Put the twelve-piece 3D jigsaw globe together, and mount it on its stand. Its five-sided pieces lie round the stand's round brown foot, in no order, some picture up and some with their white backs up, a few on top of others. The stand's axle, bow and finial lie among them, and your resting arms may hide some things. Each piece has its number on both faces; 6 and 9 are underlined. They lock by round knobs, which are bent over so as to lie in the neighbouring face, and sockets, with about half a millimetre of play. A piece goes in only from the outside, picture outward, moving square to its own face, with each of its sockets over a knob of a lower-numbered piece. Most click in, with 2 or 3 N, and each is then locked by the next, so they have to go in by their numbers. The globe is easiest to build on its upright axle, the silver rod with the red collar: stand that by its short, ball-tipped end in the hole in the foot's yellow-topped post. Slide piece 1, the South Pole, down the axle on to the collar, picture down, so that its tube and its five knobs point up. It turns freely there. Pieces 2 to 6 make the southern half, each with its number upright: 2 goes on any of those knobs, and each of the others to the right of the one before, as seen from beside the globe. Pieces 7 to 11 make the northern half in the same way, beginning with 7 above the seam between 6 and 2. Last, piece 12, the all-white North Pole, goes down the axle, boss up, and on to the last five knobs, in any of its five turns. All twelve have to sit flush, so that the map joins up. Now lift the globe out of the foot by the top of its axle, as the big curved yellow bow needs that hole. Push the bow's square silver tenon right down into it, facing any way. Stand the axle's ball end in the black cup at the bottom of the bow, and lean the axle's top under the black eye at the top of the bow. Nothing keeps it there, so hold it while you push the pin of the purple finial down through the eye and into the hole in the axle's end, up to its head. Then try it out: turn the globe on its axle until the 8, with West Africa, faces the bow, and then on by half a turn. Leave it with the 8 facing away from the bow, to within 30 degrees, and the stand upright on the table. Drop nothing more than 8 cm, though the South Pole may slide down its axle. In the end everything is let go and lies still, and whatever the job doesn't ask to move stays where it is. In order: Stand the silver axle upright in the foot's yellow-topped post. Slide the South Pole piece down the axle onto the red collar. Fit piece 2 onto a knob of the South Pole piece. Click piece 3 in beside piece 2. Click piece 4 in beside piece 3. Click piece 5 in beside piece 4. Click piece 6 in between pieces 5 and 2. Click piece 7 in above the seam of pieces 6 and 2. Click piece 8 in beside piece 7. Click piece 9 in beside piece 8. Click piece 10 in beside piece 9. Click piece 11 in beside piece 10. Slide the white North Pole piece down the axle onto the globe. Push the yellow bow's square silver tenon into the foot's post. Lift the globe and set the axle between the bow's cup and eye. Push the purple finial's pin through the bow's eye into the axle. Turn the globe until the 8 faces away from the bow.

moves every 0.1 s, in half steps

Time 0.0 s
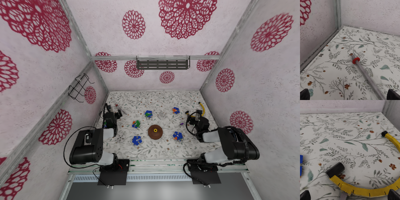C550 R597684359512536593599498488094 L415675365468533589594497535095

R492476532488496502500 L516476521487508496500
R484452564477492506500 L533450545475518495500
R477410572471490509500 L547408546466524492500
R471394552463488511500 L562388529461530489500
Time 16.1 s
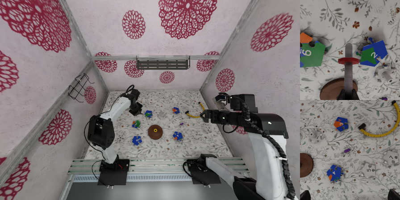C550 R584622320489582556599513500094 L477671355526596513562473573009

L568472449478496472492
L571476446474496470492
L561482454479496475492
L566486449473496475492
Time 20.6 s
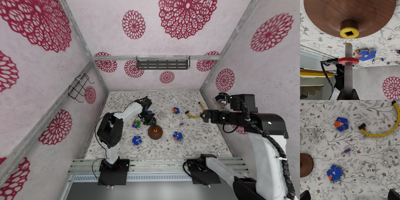C550 R584622320489582556599513500094 L511672325562570464550500587010

L500520502501498506492
L500518502
L499518504
L497520505
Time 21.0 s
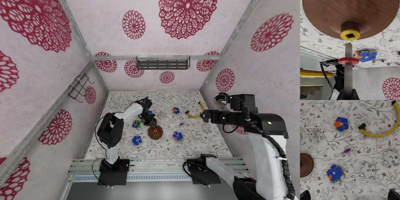C550 R584622320489582556599513500094 L512674324562570464549501587010

L495522507
L495524507
L497526507
L495532505
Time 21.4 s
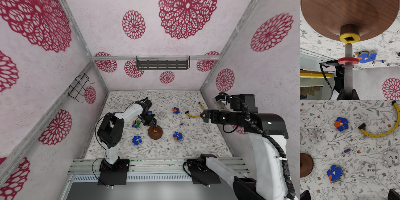C550 R584622320489582556599513500094 L512675324562570465549500587010

L495534505
L495530505
L497530507
L497534507
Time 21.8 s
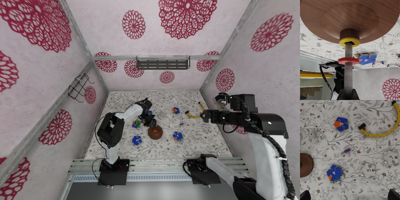C550 R584622320489582556599513500094 L512676324563570465549499587010

L497534507
L495540505499500506492
L494546503499500506491
L500500500500500500492
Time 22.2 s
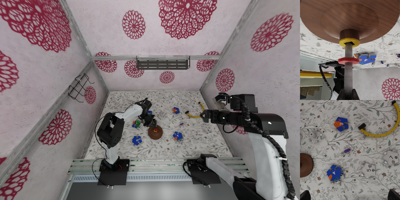C550 R584622320489582556599513500094 L512676324563569465549499587010

hold
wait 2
L500488502
L500476502
L500476502
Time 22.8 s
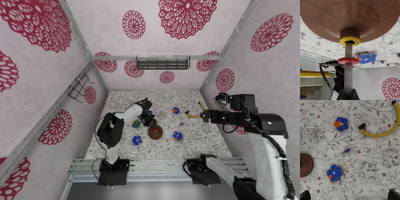C550 R584622320489582556599513500094 L512676324563569465549499587010

L501478504
L497486507501500504491
L496488509
L496492509
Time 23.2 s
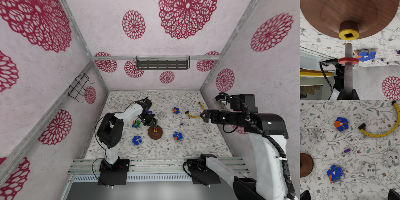C550 R584622320489582556599513500094 L512674324563569465549499587010

L495498507
L495500505
L495500507
L495500507
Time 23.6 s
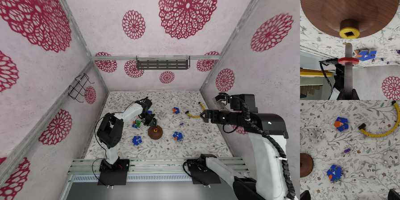C550 R584622320489582556599513500094 L512673324563569465549500587010

L496502509
L495504507
L497506505
L498508502
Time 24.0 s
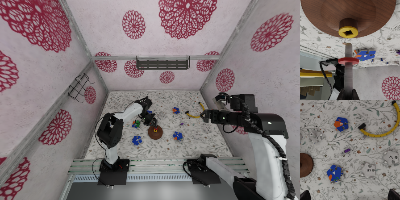C550 R584622320489582556599513500094 L512672325562570465549500587010

L498508502
L500506502
L500506500
L500504500
